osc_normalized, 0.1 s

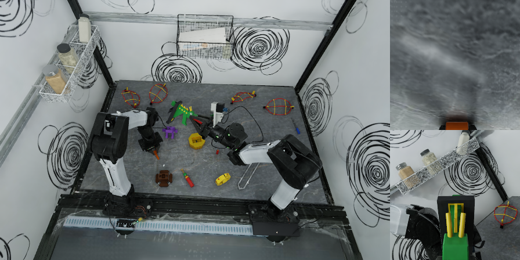R 305 44 261, 49 86 18, 78 -34 -52, 18. L 267 233 14, -16 -11 -98, 54 -84 0, 16. Camera -197 24 930, 55 1 -84, 4 -100 1

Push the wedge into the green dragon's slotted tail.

[0.000, 0.000, 0.000, 0.000, 0.000, 0.000, 1.00, -0.005, 0.002, 0.054, -0.003, -0.005, -0.007, 1.00]
